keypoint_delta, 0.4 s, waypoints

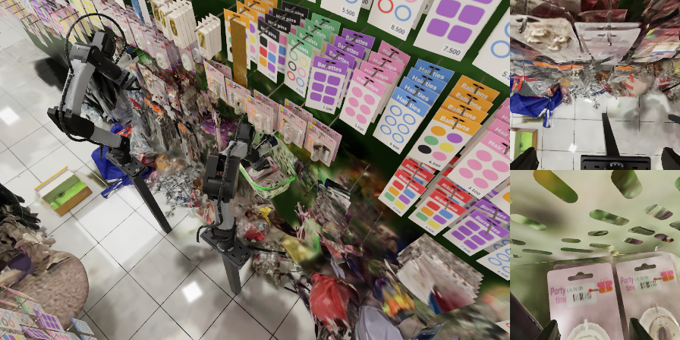R 41 1119 766, 55 80 23, 44 -4 -90, 53. L -513 891 1004, 28 88 38, 79 1 -61, 93. Camera 2002, 0 84 54, 100 0 0

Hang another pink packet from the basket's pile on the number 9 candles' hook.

R492516496450524490467523489 L500500500
